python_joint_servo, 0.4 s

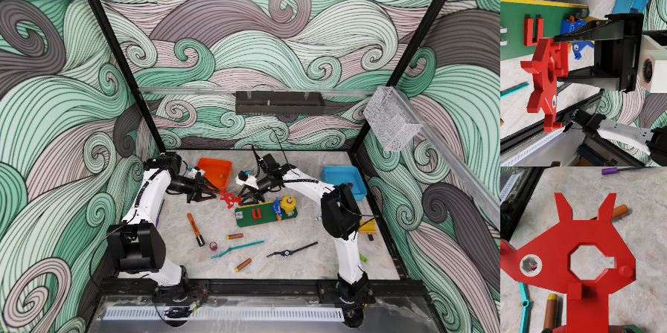R joints 36 123 98 -39 -58 -42, 310 89 149, -29 82 -49, 95 18 -27, 43. L joints 5 89 81 -81 57 -18, 277 183 246, 7 -83 -55, 32 -50 80, 28. Camera -135 54 887, 65 0 -76, 1 -100 1
right.servo_j([0.622, 2.144, 1.708, -0.689, -1.006, -0.731])
right.gripper.move(0.043)
left.servo_j([0.082, 1.556, 1.418, -1.417, 0.989, -0.307])
left.gripper.move(0.028)

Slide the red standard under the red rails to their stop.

right.servo_j([0.597, 2.076, 1.662, -0.695, -1.090, -0.777])
right.gripper.move(0.000)
left.servo_j([0.081, 1.556, 1.416, -1.420, 0.990, -0.307])
